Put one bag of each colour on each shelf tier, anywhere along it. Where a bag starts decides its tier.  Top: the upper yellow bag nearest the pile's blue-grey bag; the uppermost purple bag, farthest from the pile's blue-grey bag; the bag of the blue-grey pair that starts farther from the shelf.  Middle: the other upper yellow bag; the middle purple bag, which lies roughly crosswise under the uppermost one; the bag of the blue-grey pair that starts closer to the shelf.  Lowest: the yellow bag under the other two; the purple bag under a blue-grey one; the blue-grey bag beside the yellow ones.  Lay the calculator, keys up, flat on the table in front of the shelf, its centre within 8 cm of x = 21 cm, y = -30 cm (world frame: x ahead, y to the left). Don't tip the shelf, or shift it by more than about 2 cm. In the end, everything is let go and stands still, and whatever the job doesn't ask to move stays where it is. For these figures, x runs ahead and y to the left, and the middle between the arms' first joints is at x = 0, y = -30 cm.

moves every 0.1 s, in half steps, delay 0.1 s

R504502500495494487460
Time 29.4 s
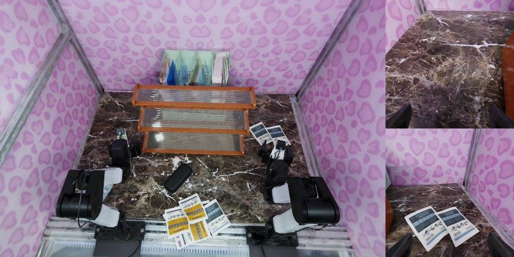C558 R592713364531511594595490470091 L417731374478552582597509521090

R510504501489486473460
R512508503486480462466
R510508503482476458485
R502508504481472456492
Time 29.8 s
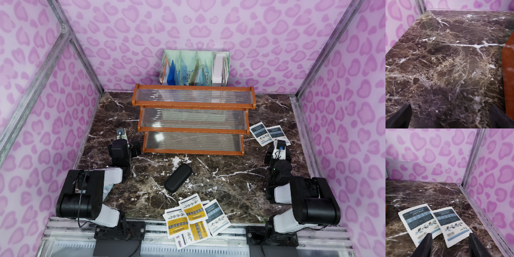C558 R594714364528513595594478475041 L417731374478552582597509521090

R500508504481470454500
R499504506483468452500
R499502508483468452500
R499498510483468452500
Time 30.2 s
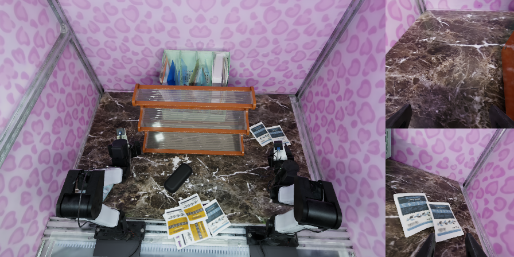C558 R597717364521518596589456489037 L417731374478552582597509521090

R499496510485468452500
R501500508483468452500
R501506506481470454500
R501506506481470454500
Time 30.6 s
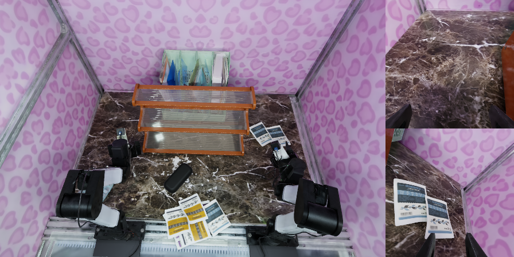C558 R599717365513522597578437504037 L417731374478552582597509521090

R502506504481470454500
R504508504481470454500
R504510502481470454500
R504508502481470454500
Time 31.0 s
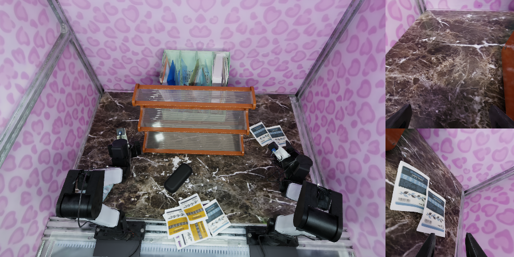C558 R601718366506530595558421521037 L417731374478552582597509521090

R504508500481470454500
R506506501481470454500
R506508501481470454500
R506510501481470454500
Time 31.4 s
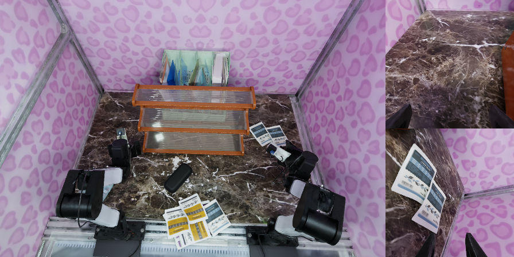C558 R603719366502538592535413535037 L417731374478552582597509521090

R506510499481470454500
R508508497481470456500
R508508497479472455500
R504506496485478468500
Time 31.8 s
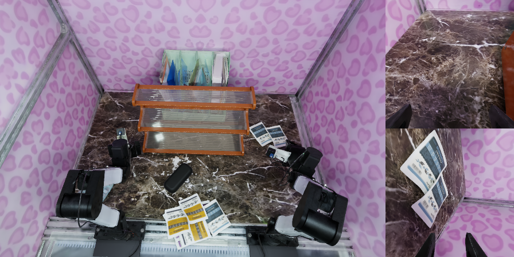C558 R605720367501545589513412545037 L417731374478552582597509521090

R498504496490484481500
R499504494495492491500
R498498498498494498500
R500492500
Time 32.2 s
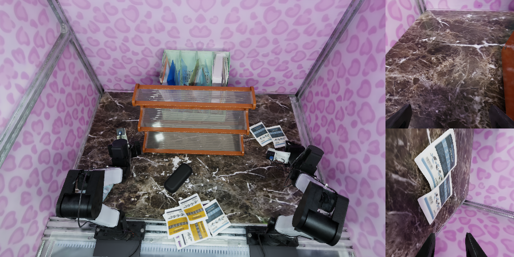C558 R606722366500550587501413550037 L417731374478552582597509521090

R500492500
R498492502
R498492502
R498492502
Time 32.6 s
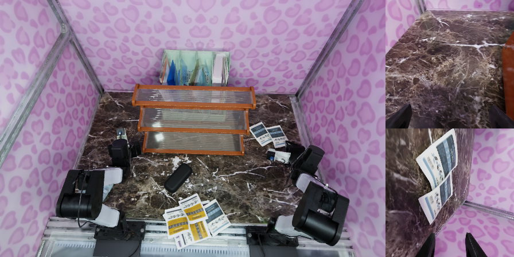C558 R606722366499551586500414551037 L417731374478552582597509521090

R500494502
R502496502
hold
hold
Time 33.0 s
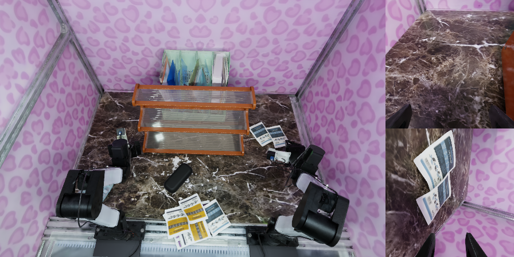C558 R605721366498550587500413550037 L417731374478552582597509521090

hold
R503530508
R504558519
R505580525
R503582525
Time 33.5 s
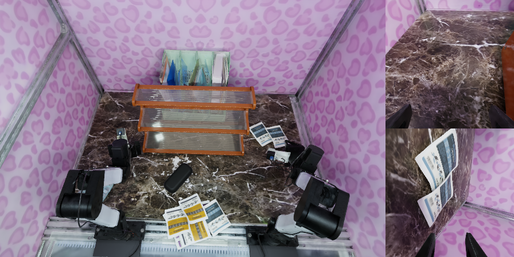C558 R607728368497551586501414551037 L417731374478552582597509521090

R502566522
R500552520506500497500
R498540516504500496500
R497532510
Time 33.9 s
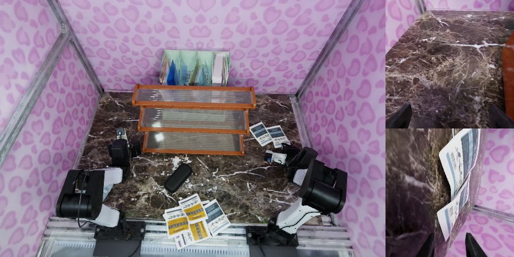C558 R607737371497551586500414551037 L417731374478552582597509521090

R496520516
R496516522
R496512522
R498512520
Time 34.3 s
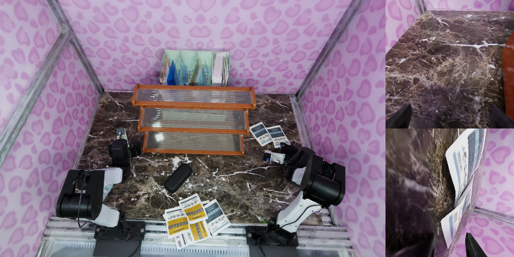C558 R607739374496549587499413549037 L417731374478552582597509521090

R498514518
R498516518
R496518516
R495520510496504502500
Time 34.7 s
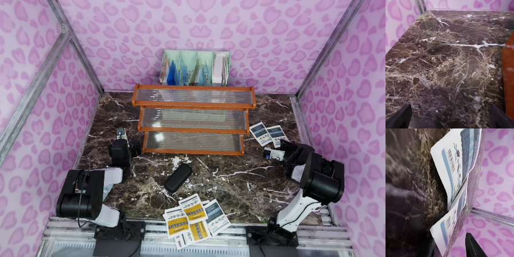C558 R608738377497548587498412548037 L417731374478552582597509521090

R496522502496504502500
R496522498496504502500
R496520498496504502500
R496518498496504502500
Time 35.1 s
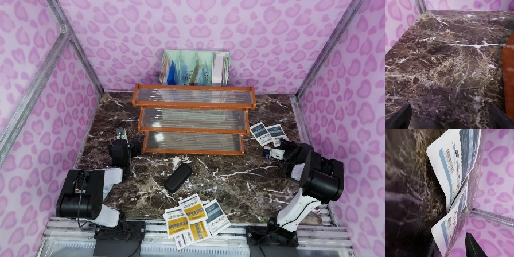C558 R607738378497548587498412548037 L417731374478552582597509521090

R496518498496504502500
R496516498
R496512498
R496512496
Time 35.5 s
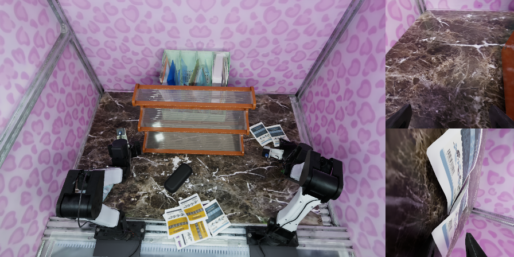C558 R607739379498548588499412548037 L417731374478552582597509521090

R497512494
R497512494
R497512494
R497512492
R497512494
R497512494
R497512492
R499512494
R497510494
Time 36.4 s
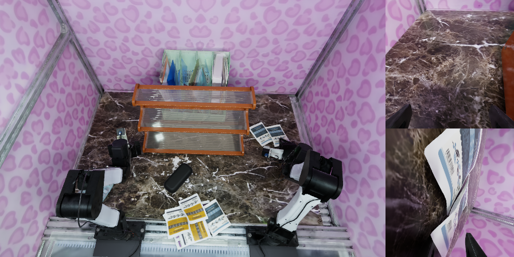C558 R607739379498548588499412548037 L417731374478552582597509521090

R497510494
R497512494
R497510494
R499510494
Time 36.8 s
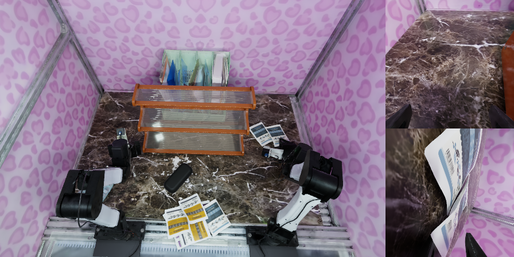C558 R607739379499548588499412548037 L417731374478552582597509521090

R498508496
R498508496
R498508496
R498502498496500502464
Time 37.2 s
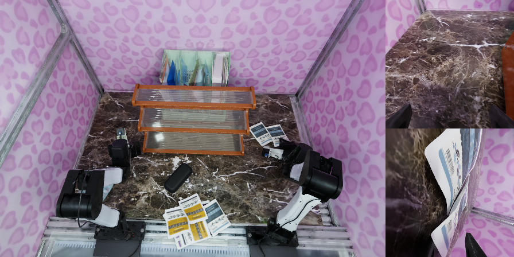C558 R607739379499548588499412548037 L417731374478552582597509521090

R498498500496500502464
R501472510504500498487
R503462512504500498492
R504428504506500499493
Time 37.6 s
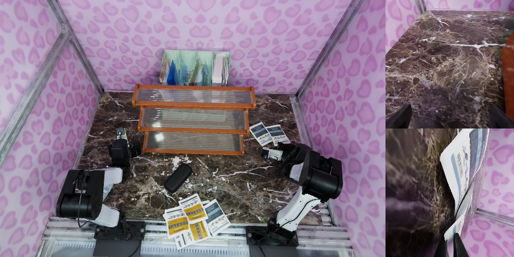C558 R607741378498551586500414551008 L417731374478552582597509521090

R504396496510500499494
R505372490514500498495
R505364487516500498500
R505402490514500499500
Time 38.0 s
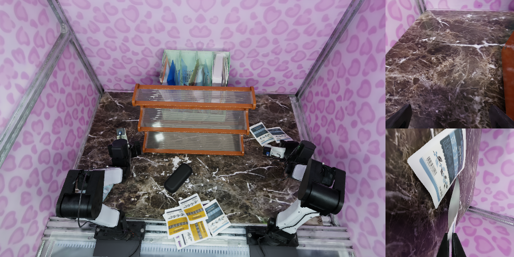C558 R606728375498551586500414551003 L417731374478552582597509521090

R506430501514498499500
R509442513516498498500
R510438519521498494500
R512434521523498494499
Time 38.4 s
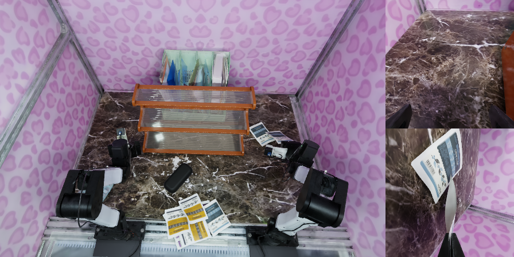C558 R605727373497554584502416554002 L417731374478552582597509521090

R512434521523498494500
R510436521523498492500
R510442523521498492500
R508454521517498494500
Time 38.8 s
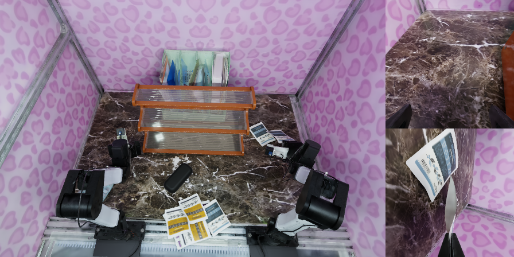C558 R606723373497550586502414550002 L417731374478552582597509521090

R508468517513500495500
R505482509508500497500
R502492504
hold
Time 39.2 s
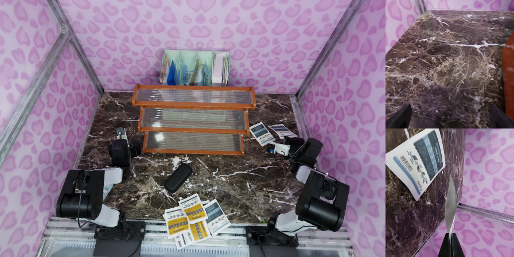C558 R606719375497546589500411546002 L417731374478552582597509521090

hold
hold
R500504498
hold
R500504498
R500504498
R500504498
hold
R500504498
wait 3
R477470473
R453438447496502500500
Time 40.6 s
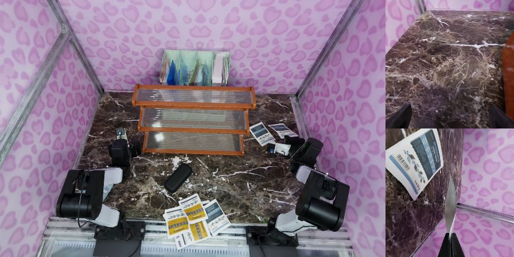C558 R607719375498545589500411545002 L417731374478552582597509521090

R434410425
R426412418492502501500
R427442414481504506500
R431464410473506509500
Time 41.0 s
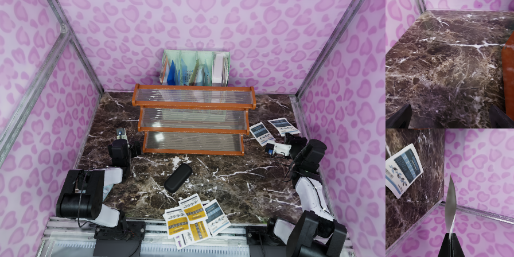C558 R596696364498537593495407537002 L417731374478552582597509521090

R433458414473508509500
R434442417477510506500
R430436422477510504500
R429440426477512504500
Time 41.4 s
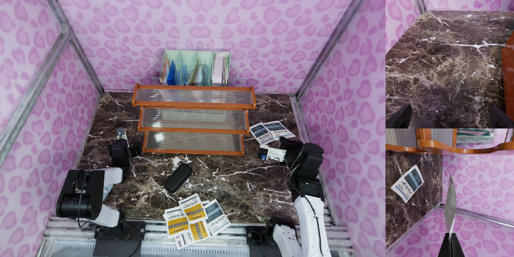C558 R581681352495540592497408539002 L417731374478552582597509521090

R428444438475516503500
R429444448478520500500
R430446462480524498500
R434448477482528496500
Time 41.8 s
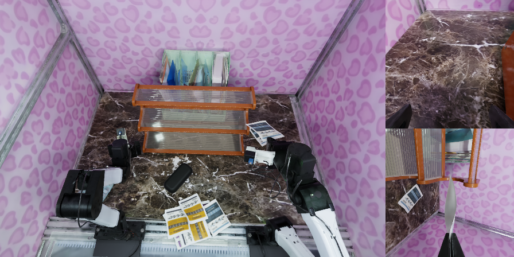C558 R562666343488543589497410543002 L417731374478552582597509521090

R435448491485530492500
R434442501489532493500
R429438506495530493500
R426436510497528494500
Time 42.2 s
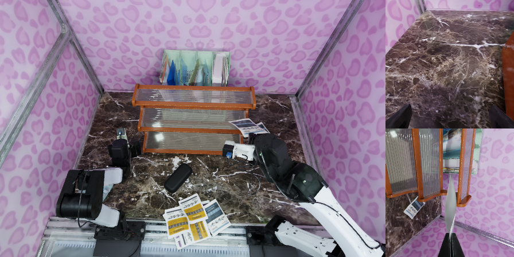C558 R545656343491549586498413549002 L417731374478552582597509521090

R443452528497524492500
R461460542499520492500
R475474550501516492500
R487490563501512492500
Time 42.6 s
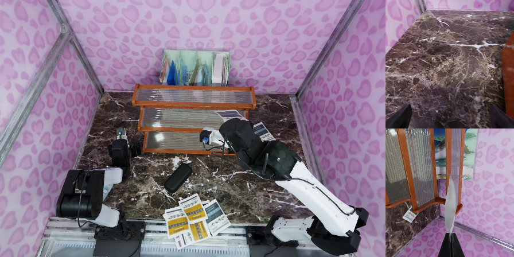C558 R531648348497551586501414551002 L417731374478552582597509521090

R496500576501508492500
R500502576501506492500
R491500582
R485500585
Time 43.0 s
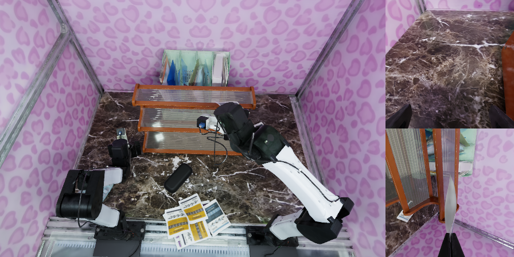C558 R532648360504552585502415552002 L417731374478552582597509521090

R487504581502494498500
R486506573502494498500
R485508561502492498500
R484504553504494498500
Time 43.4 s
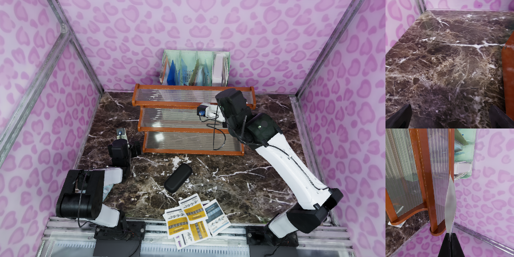C558 R532651372504553585502415553002 L417731374478552582597509521090

R487504545504494498500
R486500535
R489502529
R489504525
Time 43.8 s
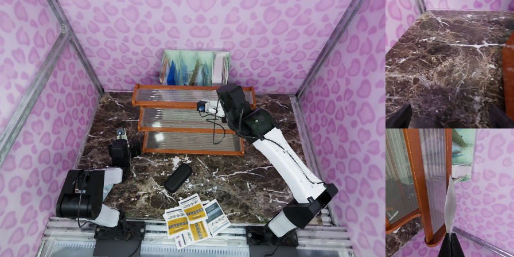C558 R532652376503553585501415553002 L417731374478552582597509521090

R491508525
R491514525
R491520525
R491524525
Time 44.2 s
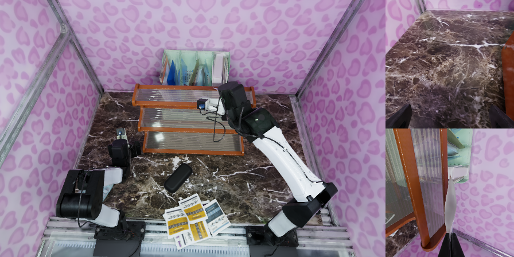C558 R532651379502551586502414551002 L417731374478552582597509521090

R492524521
R492522517
R493518513
R495518512
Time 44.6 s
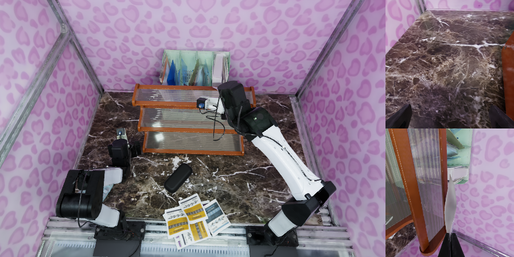C558 R531652380502551586502414551002 L417731374478552582597509521090

R495518512
R495518512
R495516510
R497510506
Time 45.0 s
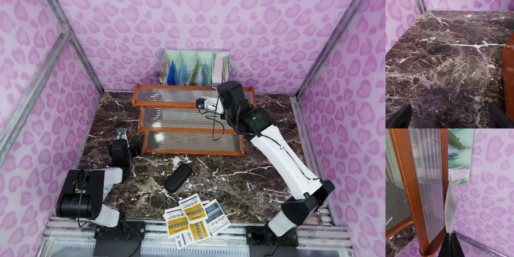C558 R531654381502551586501414551002 L417731374478552582597509521090

hold
hold
hold
R502518498500502500532
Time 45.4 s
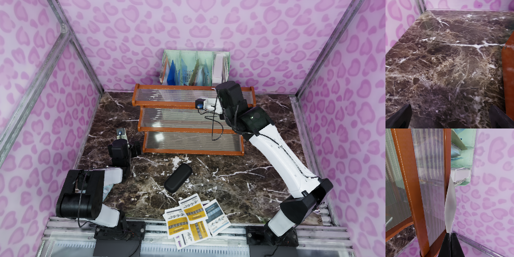C558 R530654382502552586500414552002 L417731374478552582597509521090

R502536496500502500532
R503548492500502500520
R505532488506502503500
R503494468511502507500
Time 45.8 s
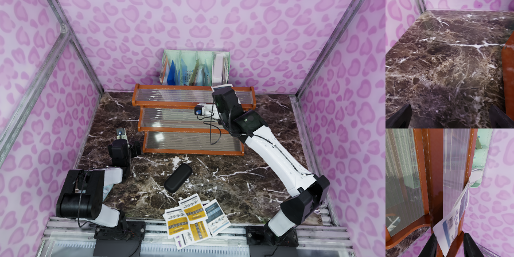C558 R530667382505557582496418557032 L417731374478552582597509521090

R503470452513502509500
R499448430513502509500
R496444421511502509500
R501454432507502507500
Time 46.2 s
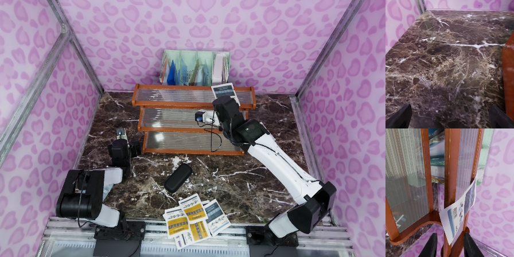C558 R530665375503553585498415553032 L417731374478552582597509521090

R509452418502504504500
R513448401498506502500
R511456417
R518460446500506502500
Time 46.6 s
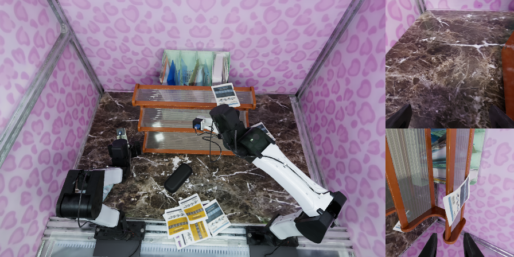C558 R527658362500552586498414552032 L417731374478552582597509521090

R525476473500508502500
R522486484500506500500
R515484488
R513482487
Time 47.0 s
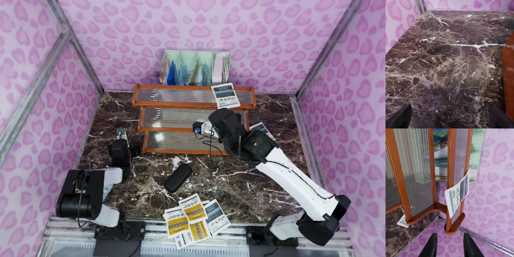C558 R529657360503552585498415553032 L417731374478552582597509521090

R511480489
R509482493
R504488496
hold
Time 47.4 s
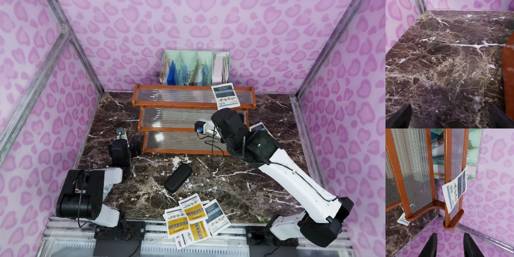C558 R530655359503551586500414551032 L417731374478552582597509521090

hold
R498504500
R498504502
R498504502
hold
hold
R498504502
R498504500
R498504502
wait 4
R498504500
R498504500
hold
hold
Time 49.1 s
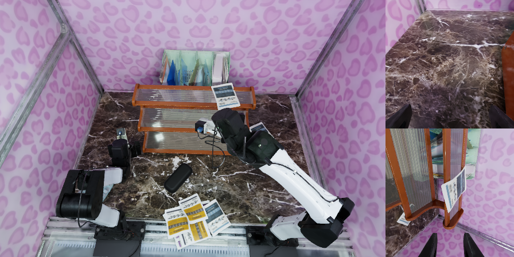C558 R530655359503551586500414551032 L417731374478552582597509521090

hold
R496518485487506509500
R491534473476510518500
R488546461465514524500
R487552452459516530500
R490554447454518531500
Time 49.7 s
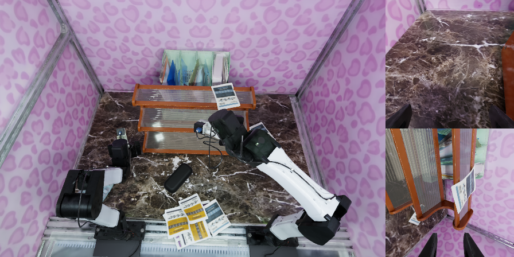C558 R529659356503559580508420559032 L417731374478552582597509521090

R490558443452520531500
R488560440452520531500
R488560440452520531500
R488558440452520533500
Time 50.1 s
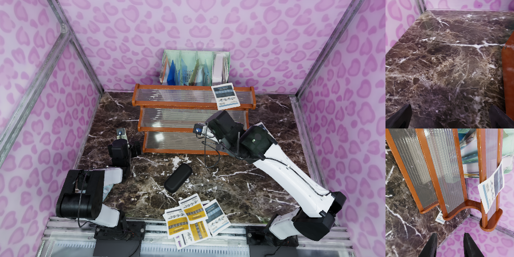C558 R528667350500574567525435572032 L417731374478552582597509521090

R486556440452520533500
R486558440450520533500
R488562440448520531500
R492562441449522529500
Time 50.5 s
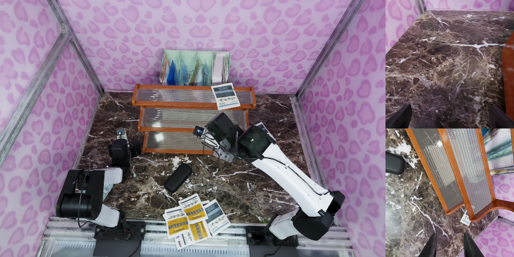C558 R525675342491587549542459581032 L417731374478552582597509521090

R492558441448522531500
R490554439450522531500
R491548437450520533500
R487540436454520535500
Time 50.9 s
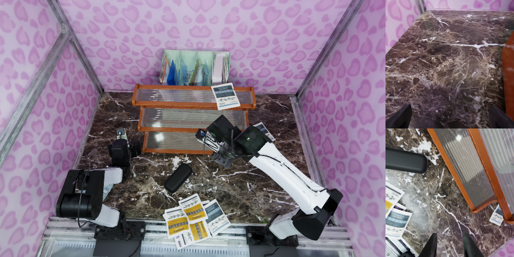C558 R524686335484595528554484583032 L417731374478552582597509521090

R484536440454520537500
R480534442456520538500
R478534443456520538500
R478532443456520538500
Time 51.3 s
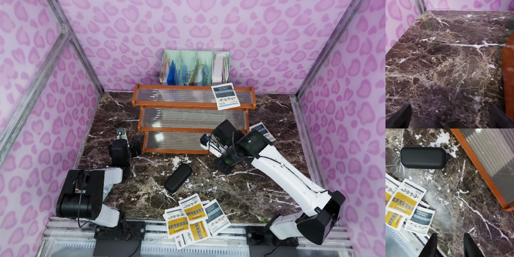C558 R523693328474596513562506579032 L417731374478552582597509521090

R476530445456520538500
R475528447456520540500
R473528447456520540500
R473526447456520540500
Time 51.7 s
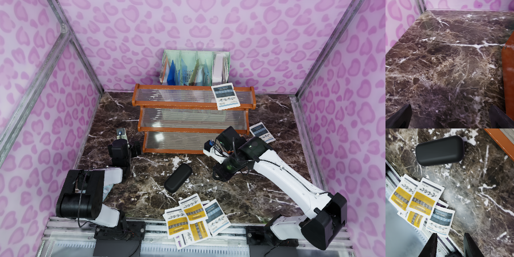C558 R522702320459591495567534566032 L417731374478552582597509521090

R473522449456518540500
R471520451456518540500
R471520451456518540500
R473516453458518538500
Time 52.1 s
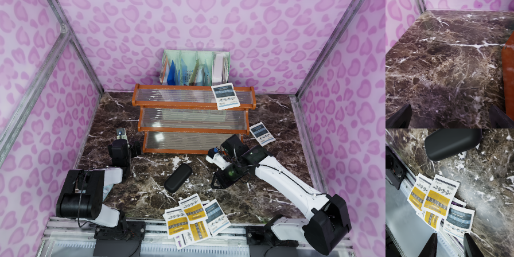C558 R520710313445582481566556550032 L417731374478552582597509521090

R474508461462516536500
R475500469468514533500
R480490480477510526500
R484488482482508522500
